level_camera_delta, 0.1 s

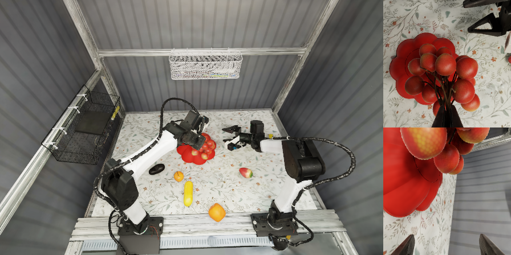R 183 735 561, -85 32 42, -16 -92 37, 72. L 29 648 459, 36 83 43, 78 -1 -63, 5. Camera 860, -1 76 65, 100 1 0

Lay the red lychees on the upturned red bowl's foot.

R500500500500500500501 L487512541498484502495
